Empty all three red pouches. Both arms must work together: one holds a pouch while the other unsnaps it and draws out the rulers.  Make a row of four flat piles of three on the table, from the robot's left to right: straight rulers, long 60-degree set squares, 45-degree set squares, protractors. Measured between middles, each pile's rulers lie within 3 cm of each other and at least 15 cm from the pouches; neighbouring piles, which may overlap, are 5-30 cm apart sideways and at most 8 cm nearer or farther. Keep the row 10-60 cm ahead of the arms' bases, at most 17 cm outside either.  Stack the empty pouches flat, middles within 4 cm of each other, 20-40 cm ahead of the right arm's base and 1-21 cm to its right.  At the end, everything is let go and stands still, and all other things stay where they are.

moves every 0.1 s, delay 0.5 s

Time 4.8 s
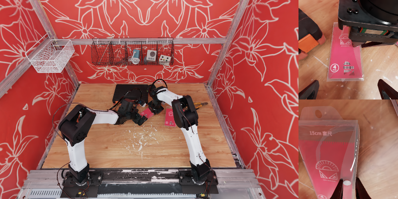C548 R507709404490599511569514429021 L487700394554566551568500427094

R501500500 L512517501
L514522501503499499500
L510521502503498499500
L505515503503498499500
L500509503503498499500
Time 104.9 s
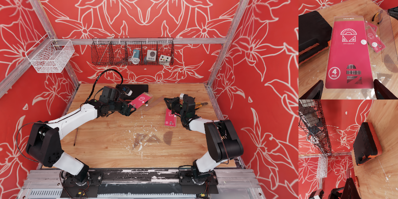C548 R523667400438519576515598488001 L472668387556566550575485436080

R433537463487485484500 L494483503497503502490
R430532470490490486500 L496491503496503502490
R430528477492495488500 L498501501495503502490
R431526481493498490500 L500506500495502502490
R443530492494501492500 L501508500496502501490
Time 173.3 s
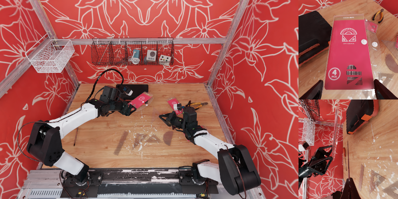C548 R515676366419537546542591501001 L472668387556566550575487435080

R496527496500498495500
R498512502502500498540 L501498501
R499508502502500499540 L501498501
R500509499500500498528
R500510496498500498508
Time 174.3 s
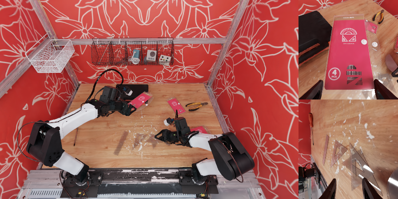C548 R511701352423559523563577513045 L472668387556566551575486435080

R501507495497500498500
R501506496497500498500
R501504497
R501503497
R500502498
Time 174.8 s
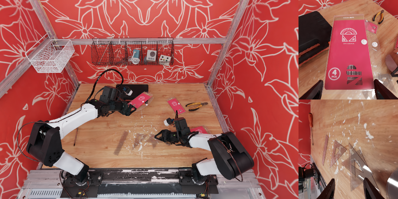C548 R511702352423559523563577513047 L472668387556566551575486436080

hold
hold
hold
hold
hold
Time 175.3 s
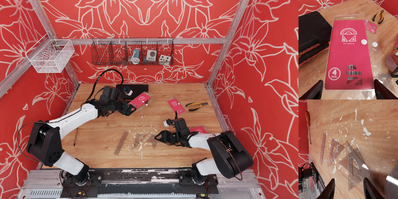C548 R512703351424561521564576511047 L472668387556566551575486436080

R504498500
R508498500
R516492498
R523484496
R524469497502499503500
R521459498501499503500
R505456515499506507462
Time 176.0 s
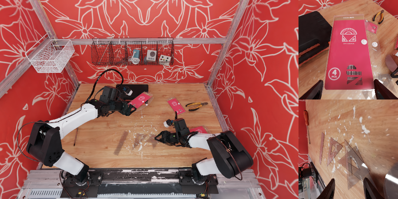C548 R512704350425562521565575510047 L472668387556566551575486436080

R493459529496513510462
R480465548492522514480
R472465566492530516500
R468462580494535517500
R469457587497538518500
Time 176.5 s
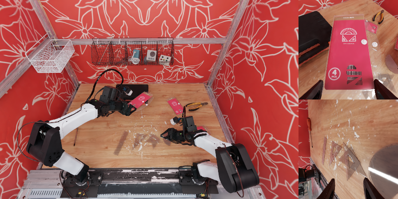C548 R521696353426561526565576507038 L472668387556566551575486436080

R470455580500533516500
R470457570502526513500
R476461552503518510500
R482467538503511506500
R491476524503507504500
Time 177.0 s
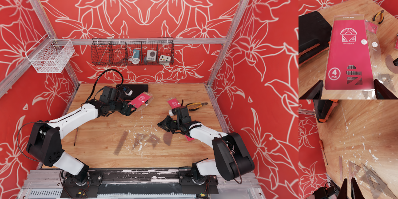C548 R512687370427557538554582481008 L472668387556566551575486436080

R496482515502505502500
R500491508501503501529
R500494506501502501529
R500494505502502501516
R500493505
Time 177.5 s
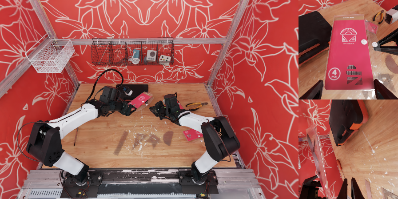C548 R500676390432550554539587469008 L472668387556566551575486436080

R499493505
R499493505
R499493505
R499492504
R499493504
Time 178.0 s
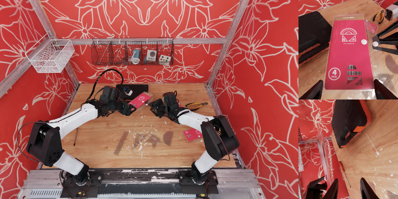C548 R500674392433550555537587467037 L472668387556566551575486436080

R499494503
R499496502
R499497501
R499498501
hold
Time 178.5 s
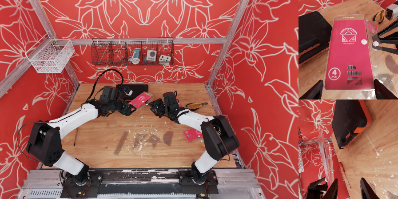C548 R500674392434549557537587468037 L472668387556566551575486436080

hold
hold
hold
hold
hold
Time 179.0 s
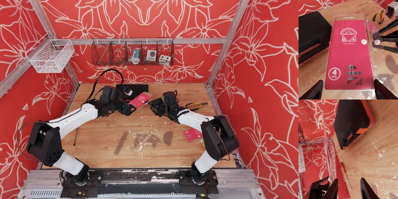C548 R500673393434548557536588469037 L472668387555566551575486436080

R505501496
R509503491
R516501485502500502516 L500498499502501503490
R523500478504500505516 L500497499505501506490
R521490479510499511509 L500491499514500516490
R515478485515499517500 L501484499523500525490
R507473490518498520500 L501480500528500531490
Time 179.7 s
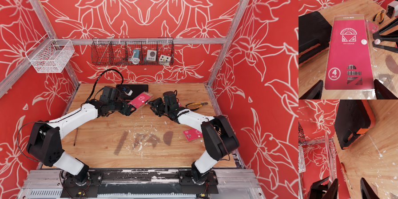C548 R499672393433548558536588469037 L472668387555566551575487436080

R504471492518498520500 L496478504531498533490
R503474495514498515500 L493479507531496533490
R502478496510499511500 L492478508531495532490
R502487496506499506500 L493479508528495527490
R503497495502499503500 L492481508524495523490
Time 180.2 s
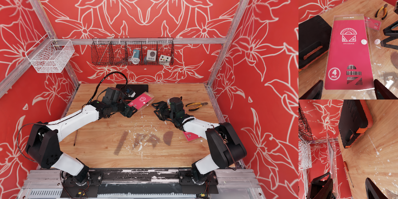C548 R505672387430537562527593476053 L474667385548567557574504432080

R503504494 L490485509517494516490
R504507494 L491487509512495510490
R504506495 L492492508505495502490
R503502497 L494497506499496496490
R501499498 L494504507488497484490
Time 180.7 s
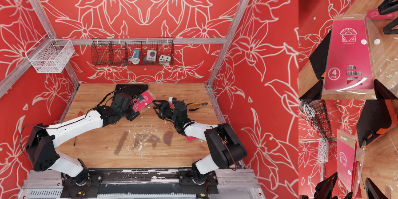C548 R505664387426515566512599491053 L477662383528559576561550439080

R500498498 L494510507478497473490
L493515507470498464490
L499515503465499459490
L506512499467501460490
R500502500 L511512497470503464490
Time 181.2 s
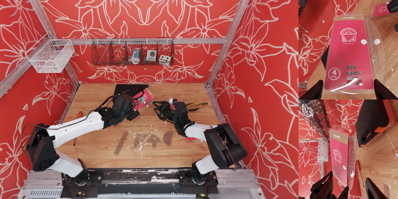C548 R506666386425516565512599489053 L475661384522555580558559443080

R498503502 L514508496479504475490
R495503504 L514505496486503484490
R487504512 L512501497493503491490
R479506521 L508501500496501495490
R475505525 L505502502497501497490
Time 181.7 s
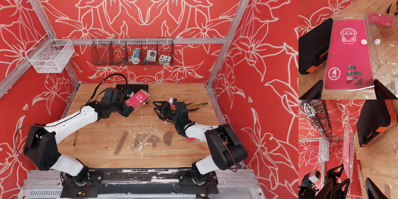C548 R506665386425515565511599490053 L469667388543566562577510437080

R476500525 L504502503
R485495518503502501500 L503501503
R491493513503502501500 L502498504
R495494509503502501500 L501495503
R496496508 L500495503
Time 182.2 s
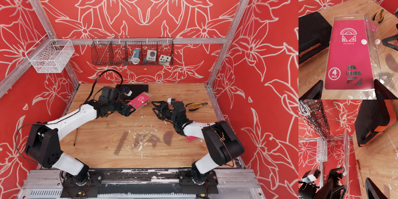C548 R503668388425517563513598488053 L471668386556566551575487435080

R496496507 L499498502
R496497507
R496498505
R498498504
R499499502
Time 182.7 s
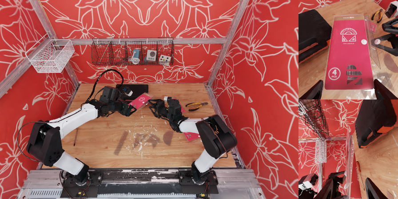C548 R499668392425517564513599489053 L472669386557566549574485435080

hold
hold
hold
hold
R501506499
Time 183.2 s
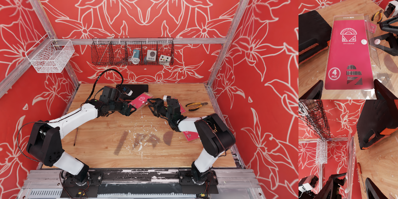C548 R498667393425516565512599490053 L472668387557566550574485435080

R502511497
R505522494
R509533491498500499500
R511531490
R510519492
R517499496
R525489498
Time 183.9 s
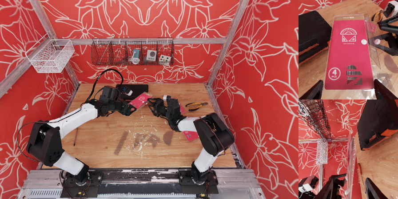C548 R498668394425514565511599491053 L472668387557566550574485435080

R530483506500499500495
R530478512500498500495
R519484519499497499494
R509488523499496498494
R497498516498495498494
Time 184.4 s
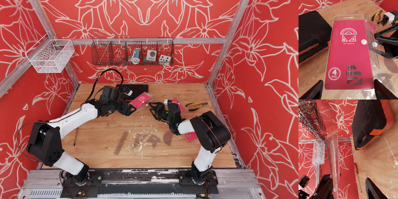C548 R501675393426516566512599489053 L472668387557566550574485435080

R491510512496496497494
R492516504495496497494
R495513501496497497494
R496507497498497498494
R497505496499497498494
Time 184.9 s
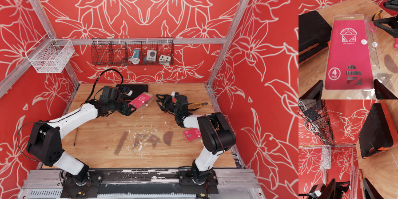C548 R510664403428511568509599493044 L472668387557566550574485435080

R497506496499497498494
R497506496499498498494
R498505496499498498494
R499504497499499499494
R500503498499499499494
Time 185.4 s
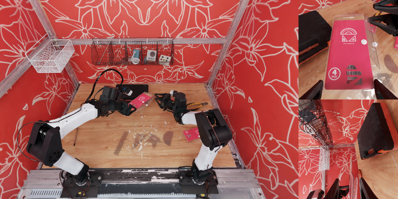C548 R509666406427514567510599490033 L472668387557566550574485435080

R500502499499500500494
R500501499500500500494
R501500500500500500495
hold
hold
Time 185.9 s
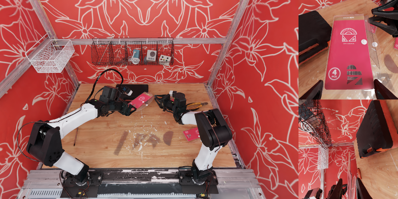C548 R508667405426515566511599489022 L472668387557566550574485435080

hold
hold
R499500501
R498500502
R496500504
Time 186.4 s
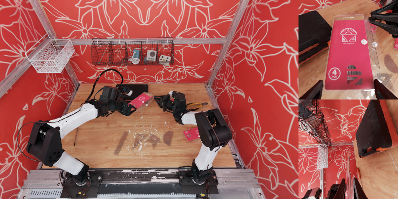C548 R508668405426516565512599489014 L472668387557566550574485435080

R494500506
R494499507
R495498506
R497498505
R498498504
R499498504
R499497504
R499497504
R499498503
R500500502
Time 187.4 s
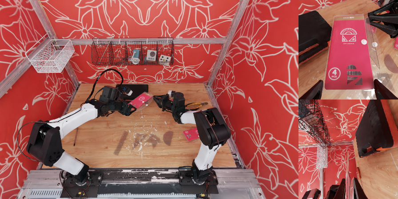C548 R506668405425516564512599489014 L472668387557566550574485435080

hold
hold
hold
hold
R500499500500500500495
R500499500500500500495
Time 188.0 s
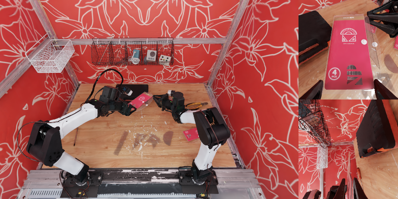C548 R506668406425516565512599489014 L472668387557566550574485435080

R500499500500500500495
R500499500500500500495
R500500500500500500495
hold
hold
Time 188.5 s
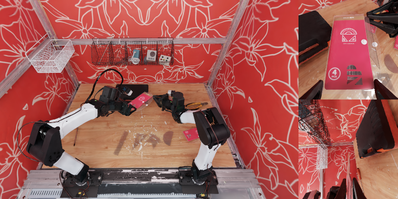C548 R506668406426516565512599489011 L472668387557566550574485435080

hold
hold
hold
hold
hold
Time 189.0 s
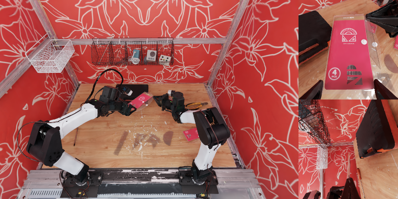C548 R506668406426516565512599489001 L472668387557566550574485435080

hold
R501499496
R503499493
R509497485
R516496477
R527493472
R536490472
R535491476
R529493477
R514497481500496499500
R506502485500496499500
R502503489500496499500
R501504490
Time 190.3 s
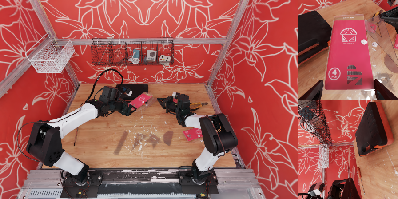C548 R516665400428516567511599489001 L472668387557565550574485435080

R502502492
R502502492
R502500494
R501498496
R500498498
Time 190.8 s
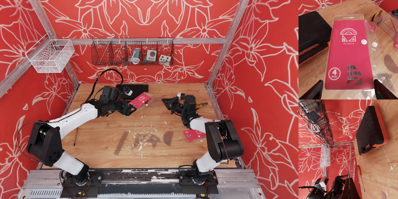C548 R519664397427516566511599489001 L472668387557565550574485435080

hold
hold
hold
hold
hold
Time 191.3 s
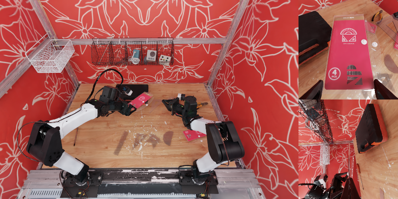C548 R520664395425516565512599489001 L472668387557565550574485435080

R499507492496501499500
R497515483493502497500
R492532465485503494500
R488545452479504491500
R485556443473505489500
R486562442470506488500
R476559447470508488500
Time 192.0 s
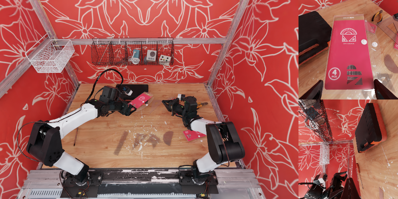C548 R520665393425517564512599488001 L472668387557565550574485435080

R466555452471509488500 L500500500500499501490
R460549466477510490500
R461545480481513491500
R473542501488514493500
R479531516495513498500
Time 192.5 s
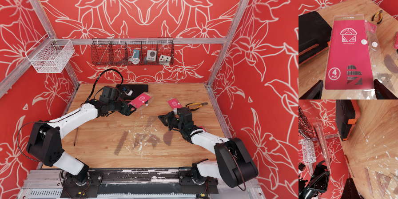C548 R512679372427539557523592467001 L472668387557565550574485435080

R488516522501511502500
R491506520503508503500
R494500514503506503539 L500498501
R496501510502505502539 L500498501
R497502508501504501522 L501498500
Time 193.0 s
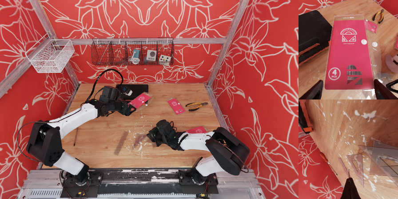C548 R496700355436564543536574443001 L471669387556566550575486435080

R498503507500504501500 L501498500
R499504506500504500500 L501498501
R499504505500503500500 L501498500
R499504505500503500500 L501498501
R500504504499503499500 L500498500
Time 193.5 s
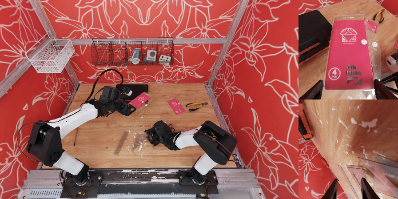C548 R494703359437562547531576442038 L471669387555566550575486436080

R500505503499503499500 L500498501
R500503503499503499500
R499501503
R498498503
R497498502
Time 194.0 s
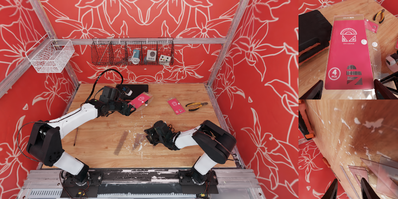C548 R494703360437561548530576443038 L471669387555566550575486436080

R498499500
hold
hold
hold
hold
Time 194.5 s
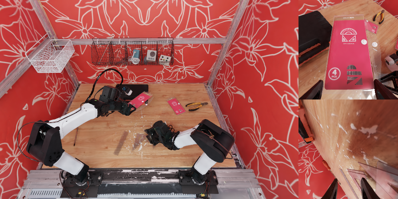C548 R494704361439562549529576441038 L471668387555566551575486436080

R503500496
R506500493
R513494487
R520488481
R524474481501500500500
R524466484501499499500
R524467506504497497470
R523472526507495495470
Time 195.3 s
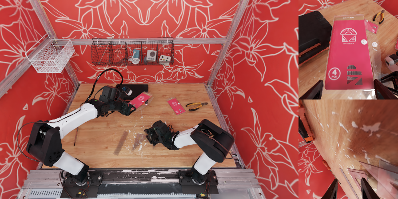C548 R494704360439562549529575441038 L471668387555566551575486436080

R519475551512492494485
R513474560516488494500
R503473561516485495500
R495470557517485496500
R482469544514486498500
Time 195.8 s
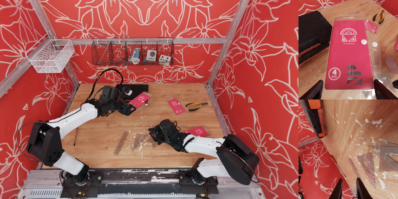C548 R502689361438557554526580446008 L471668387555566551575486436080

R475472533510489499500
R478478519506492500500
R484484509503494500500
R491492500501495499500
R495497498500496499500
